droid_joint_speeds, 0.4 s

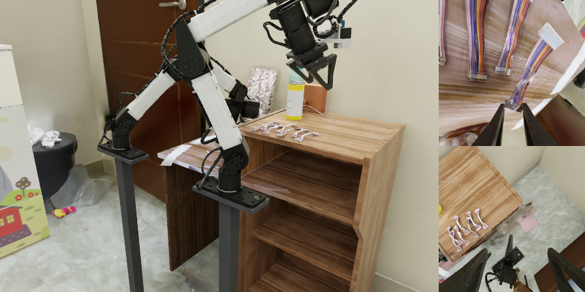R joints -57 66 93 -90 -8 -16, 135 -416 394, 37 -31 -88, -64 -77 0, 94. L joints -34 137 102 -67 -16 119, 357 66 57, -2 34 -94, -43 85 31, 29. Camera -644 -741 523, 73 59 -35, 63 -77 0

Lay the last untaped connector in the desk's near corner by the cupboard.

[0.00, 0.00, 0.00, 0.00, 0.00, 0.00, 0.00, 0.00, 0.03, 0.00, 0.02, 0.00, 0.00, 0.74]
